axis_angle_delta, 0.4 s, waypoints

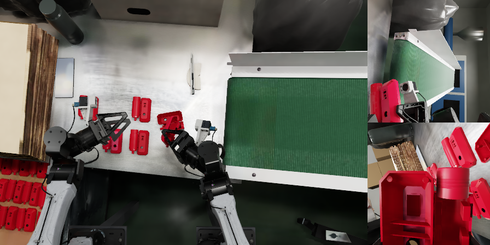R 351 -33 164, 53 75 -40, -39 -21 -90, 71. L 397 89 259, 49 -86 -12, 5 -11 99, 94. Camera 286 -92 1083, 12 1 -99, 0 -100 -1

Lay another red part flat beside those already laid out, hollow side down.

right position: -1.5 -0.5 7.0; rotation: 0.80 -0.46 0.39 18.8; gripper: 5.9
left position: -4.0 -3.5 0.0; rotation: -0.53 0.27 -0.80 13.9
